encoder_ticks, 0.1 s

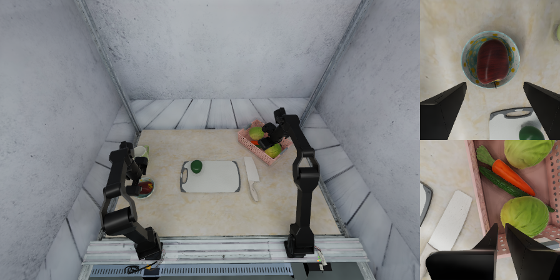R joints 0 131 127 -73 -6 -29, 497 -285 138, 24 10 -97, 49 -87 3, 10. L joints 19 91 71 -66 2 -69, 278 394 127, 9 0 -100, 100 -3 9, 77. Camera -128 57 902, 66 0 -76, -1 -100 -1
2050,3537,3496,1223,1981,1718,10,2268,3081,2860,1294,2068,1259,77

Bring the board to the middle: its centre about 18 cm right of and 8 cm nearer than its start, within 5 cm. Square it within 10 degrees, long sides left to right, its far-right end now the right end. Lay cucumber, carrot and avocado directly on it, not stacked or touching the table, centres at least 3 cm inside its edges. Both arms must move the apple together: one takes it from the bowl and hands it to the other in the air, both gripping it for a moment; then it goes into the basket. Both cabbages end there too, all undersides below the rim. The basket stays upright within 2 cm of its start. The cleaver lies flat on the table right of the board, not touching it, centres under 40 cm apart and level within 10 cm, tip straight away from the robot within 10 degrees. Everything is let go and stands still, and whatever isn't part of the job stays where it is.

2059,3555,3503,1213,2000,1752,10,2268,3081,2860,1294,2068,1259,78
